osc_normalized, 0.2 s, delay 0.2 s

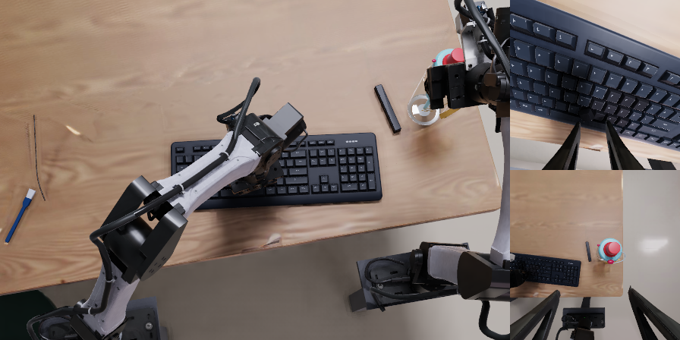R 275 -358 311, 47 -1 -88, 0 -100 1, 92. L 241 -13 41, 1 5 -100, 20 -98 -5, 31. Camera -75 27 1185, 28 -4 -96, -17 -99 0

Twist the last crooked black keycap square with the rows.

[0.000, 0.000, 0.000, 0.000, 0.000, 0.000, -1.00, -0.001, 0.001, -0.022, 0.007, -0.002, 0.017, 0.31]
